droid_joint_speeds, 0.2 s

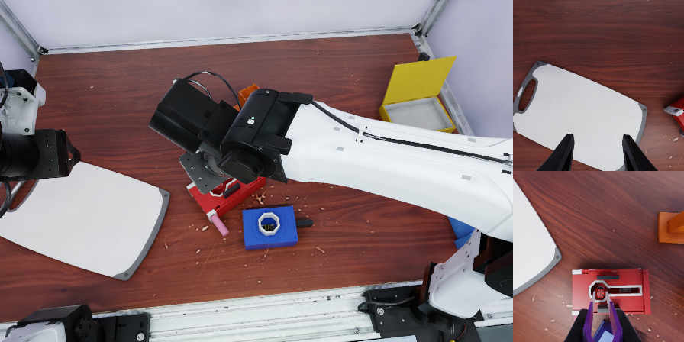R joints 59 104 91 -49 15 23, 262 65 162, 44 26 -86, 53 -85 1, 24. L joints 1 65 64 -61 2 1, 273 307 197, 47 -1 -88, 0 -100 1, 47. Camera 10 11 617, 44 -5 -90, -9 -100 0

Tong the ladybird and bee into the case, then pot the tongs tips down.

[0.00, 0.00, -0.01, 0.01, 0.00, 0.00, 0.80, 0.00, 0.00, 0.00, 0.00, 0.00, 0.00, 0.50]
